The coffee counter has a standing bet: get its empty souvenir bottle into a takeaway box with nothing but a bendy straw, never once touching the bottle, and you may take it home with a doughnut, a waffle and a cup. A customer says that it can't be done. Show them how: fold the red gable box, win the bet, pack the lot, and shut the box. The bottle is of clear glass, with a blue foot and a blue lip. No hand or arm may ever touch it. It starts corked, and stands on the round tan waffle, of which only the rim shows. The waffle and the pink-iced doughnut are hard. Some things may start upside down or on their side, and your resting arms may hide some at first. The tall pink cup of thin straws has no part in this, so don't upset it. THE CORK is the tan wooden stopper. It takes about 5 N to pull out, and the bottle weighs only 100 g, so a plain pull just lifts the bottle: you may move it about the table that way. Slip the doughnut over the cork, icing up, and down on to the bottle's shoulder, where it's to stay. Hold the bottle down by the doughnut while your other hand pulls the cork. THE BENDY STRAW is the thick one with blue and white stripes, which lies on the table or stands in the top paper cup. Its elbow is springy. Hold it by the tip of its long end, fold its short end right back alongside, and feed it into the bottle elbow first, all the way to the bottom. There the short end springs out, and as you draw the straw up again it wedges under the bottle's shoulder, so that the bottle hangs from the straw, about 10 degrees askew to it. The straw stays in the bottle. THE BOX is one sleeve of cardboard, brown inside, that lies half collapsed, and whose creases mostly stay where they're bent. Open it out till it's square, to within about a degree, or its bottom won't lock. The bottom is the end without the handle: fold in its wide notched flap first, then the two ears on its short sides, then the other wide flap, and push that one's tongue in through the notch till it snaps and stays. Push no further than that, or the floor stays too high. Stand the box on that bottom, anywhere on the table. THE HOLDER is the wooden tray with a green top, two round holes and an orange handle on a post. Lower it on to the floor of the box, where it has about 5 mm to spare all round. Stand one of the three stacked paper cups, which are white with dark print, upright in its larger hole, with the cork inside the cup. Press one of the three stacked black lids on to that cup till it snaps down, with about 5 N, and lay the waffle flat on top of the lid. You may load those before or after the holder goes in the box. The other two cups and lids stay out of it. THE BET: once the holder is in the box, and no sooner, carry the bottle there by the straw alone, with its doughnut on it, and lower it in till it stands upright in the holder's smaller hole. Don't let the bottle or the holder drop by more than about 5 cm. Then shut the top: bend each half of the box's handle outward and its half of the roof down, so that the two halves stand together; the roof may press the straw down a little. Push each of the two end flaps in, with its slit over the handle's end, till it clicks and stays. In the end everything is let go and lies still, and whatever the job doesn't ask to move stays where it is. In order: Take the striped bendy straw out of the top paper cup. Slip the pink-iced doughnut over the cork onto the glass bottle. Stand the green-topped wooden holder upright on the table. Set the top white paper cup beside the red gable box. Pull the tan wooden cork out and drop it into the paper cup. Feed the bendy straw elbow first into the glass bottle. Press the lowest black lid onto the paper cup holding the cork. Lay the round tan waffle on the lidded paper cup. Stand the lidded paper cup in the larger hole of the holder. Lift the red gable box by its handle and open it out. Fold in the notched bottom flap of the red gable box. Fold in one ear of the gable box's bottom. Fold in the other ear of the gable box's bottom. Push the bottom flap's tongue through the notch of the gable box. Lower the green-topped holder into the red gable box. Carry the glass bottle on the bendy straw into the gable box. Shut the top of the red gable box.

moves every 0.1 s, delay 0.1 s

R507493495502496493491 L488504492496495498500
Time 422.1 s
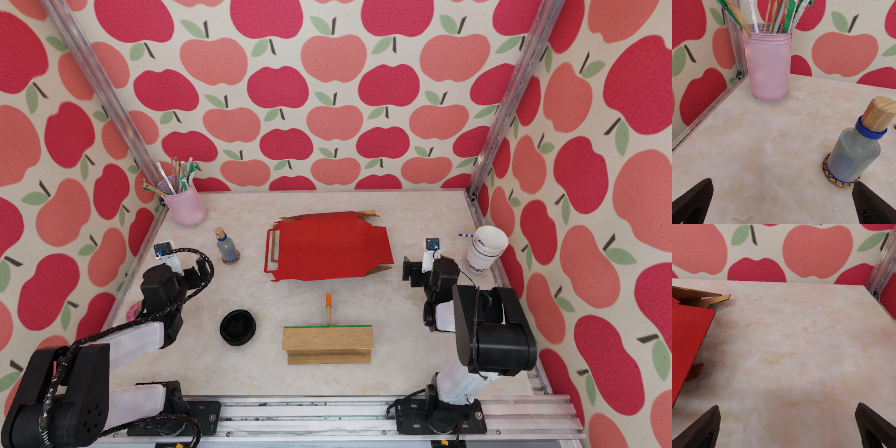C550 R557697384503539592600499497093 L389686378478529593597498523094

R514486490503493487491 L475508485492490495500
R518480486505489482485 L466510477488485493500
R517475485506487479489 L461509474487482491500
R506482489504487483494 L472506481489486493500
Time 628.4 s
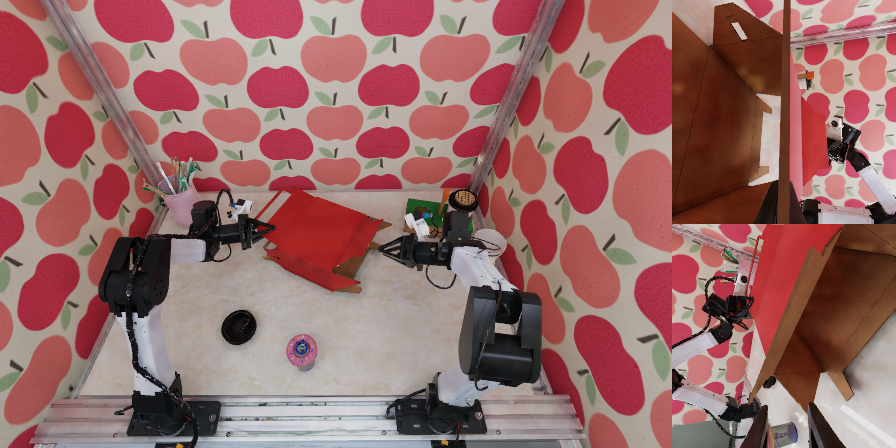C550 R526672372415541532546588509026 L450684403594516529519402490003

R493526479491500504510
R489532483490500504505
R491525490493501504500
R490526496496500503506
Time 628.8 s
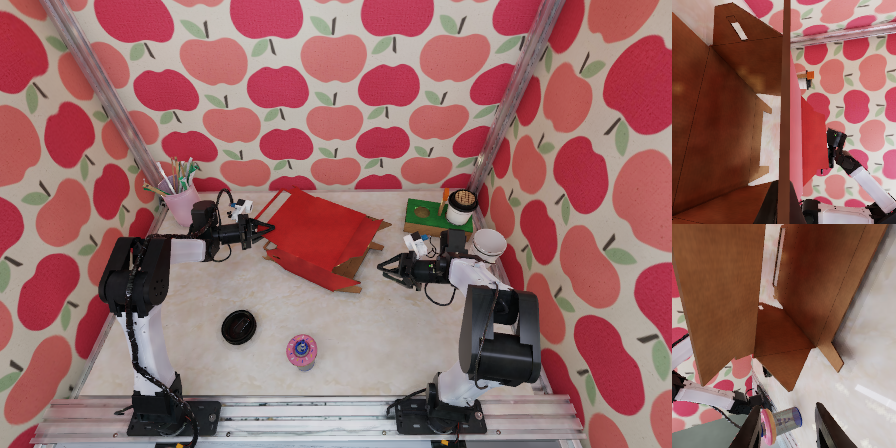C550 R525683365414543527543590493036 L450684403594516529519402490003

R490527498498500501506
R490529498498500501500
R491526499499500500500
R495517502
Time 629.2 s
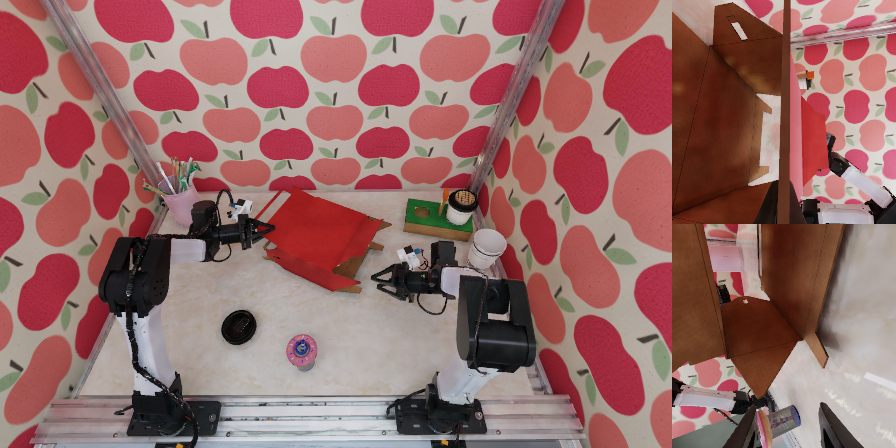C550 R522693362413543523540590483042 L450684403594516529519402490003

R497513505505500498500
R498511505505500497500
R498513504505500497500
R499512503504500497500
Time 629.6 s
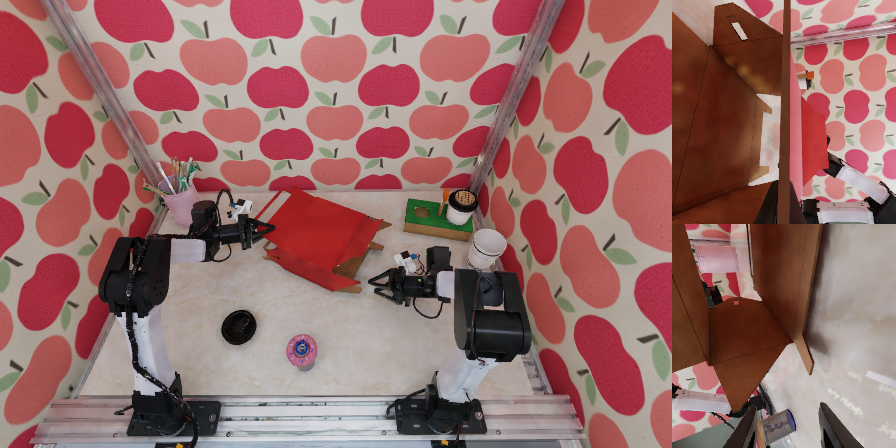C550 R521698362413543523539590481041 L450684403594516529519402490003

R499511503504500497500
R499509504504499497500
R499509503504499497500
R499509502504499497500
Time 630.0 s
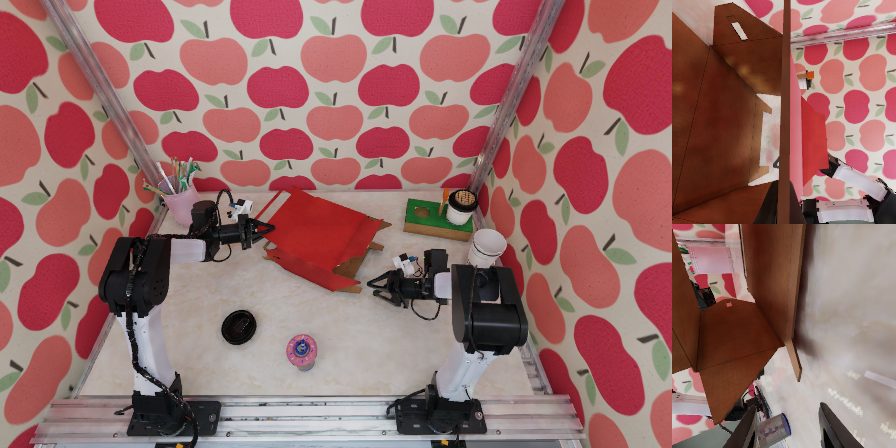C550 R520701363413544523540590480042 L450684403594516529519402490003

R499506502505499497500
R499504502505499497500
R500502501504499498500
R500502501504499498500
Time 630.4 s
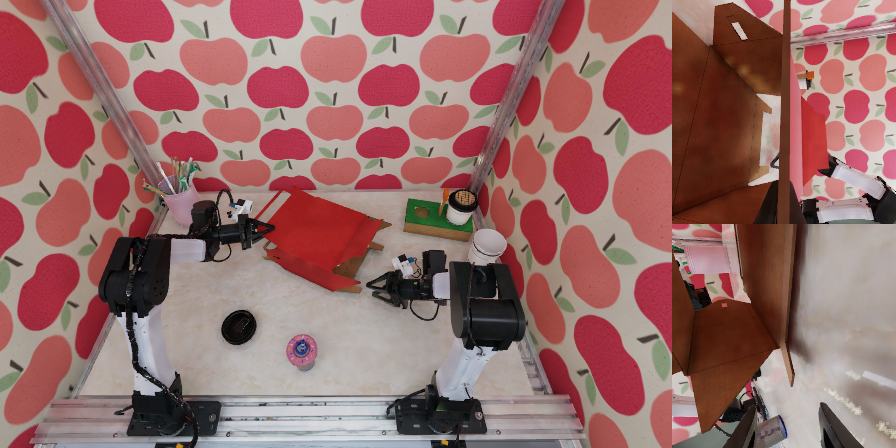C550 R520703363413544522541589481042 L450684403594516529519402490003

R500501501504499498500
R500501501504499498500
R500500501504499498500
R500500501504499498500
R497506500504498498500 L499508500496499500498
R493511500504497497500 L499515499493498501498
